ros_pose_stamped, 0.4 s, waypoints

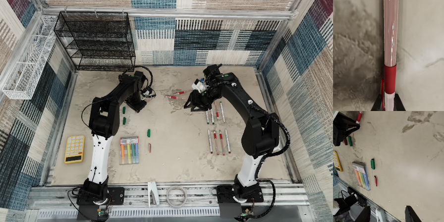R 355 -93 166, -2 61 -80, -2 -80 -61, 41. L 435 172 14, -2 1 -100, -65 -76 1, 12. Camera -142 30 980, 51 -2 -86, -2 -100 1
right_pose: {position: {x: 0.3545, y: -0.0931, z: 0.1661}, orientation: {x: -0.947, y: 0.006, z: 0.010, w: 0.320}}
right_gripper: {position: 0.0413}
left_pose: {position: {x: 0.4350, y: 0.1721, z: 0.0143}, orientation: {x: 0.937, y: -0.348, z: -0.011, w: 0.000}}
left_gripper: {position: 0.0121}

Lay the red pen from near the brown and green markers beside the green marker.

right_gripper: {position: 0.0420}
left_pose: {position: {x: 0.4105, y: 0.1298, z: 0.0968}, orientation: {x: 0.949, y: -0.313, z: 0.009, w: 0.046}}
left_gripper: {position: 0.0000}
